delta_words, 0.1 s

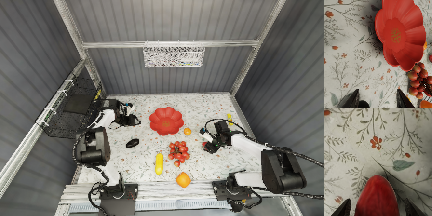R 290 829 378, -26 94 24, 69 0 73, 71. L -175 734 492, 60 75 26, 80 -55 -25, 47. Camera 860, -1 76 65, 100 1 0

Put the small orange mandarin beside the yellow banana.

R right 1 down 6 near 4 tipright 1 open 1 L right 0 close 1
